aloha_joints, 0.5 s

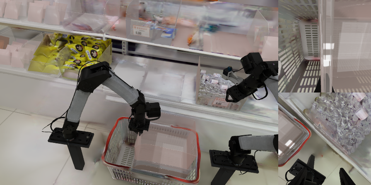R joints 17 54 74 -85 0 -22, 168 -349 547, 40 13 -91, 59 -79 15, 59. L joints -75 114 67 -40 -2 -72, 98 63 275, 5 -4 -100, -6 -100 4, 3. Camera -555 11 1118, 76 8 -64, 14 -99 4
[-1.304, 1.987, 1.171, -0.706, -0.034, -1.249, 0.03, 0.302, 0.939, 1.289, -1.489, 0.000, -0.379, 0.62]

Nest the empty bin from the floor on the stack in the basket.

[-1.357, 2.031, 1.113, -0.558, -0.121, -1.308, 0.00, 0.302, 0.939, 1.289, -1.489, 0.000, -0.379, 0.63]
